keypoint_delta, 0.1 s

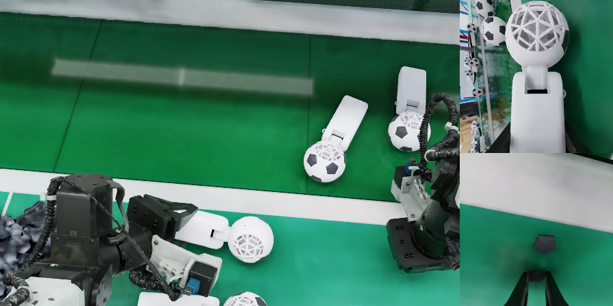R 260 696 241, 0 100 -1, 99 0 11, 17. L -62 662 285, 61 59 53, -24 78 -58, 44. Camera 709, 0 85 52, 100 0 0

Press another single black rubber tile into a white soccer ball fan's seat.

R501490500514500503479500499 L501500499508470524488538473
